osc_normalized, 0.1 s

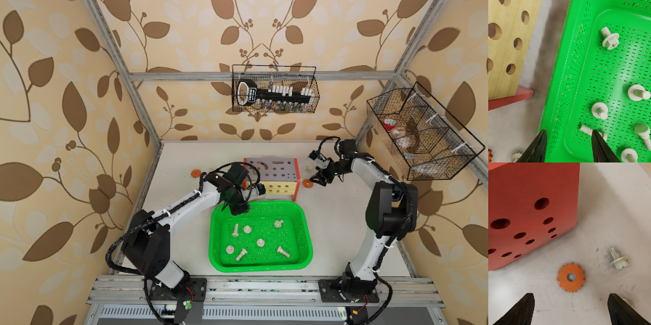R 449 -256 103, 35 48 -80, 84 -53 5, 72. L 272 66 128, 16 -37 -92, -96 -29 -5, 45. Camera -112 57 875, 63 2 -77, 1 -100 -1

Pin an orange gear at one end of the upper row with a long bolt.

[-0.019, -0.024, -0.054, 0.010, 0.016, -0.023, -0.53, -0.038, -0.028, -0.016, 0.001, 0.009, -0.064, 0.05]
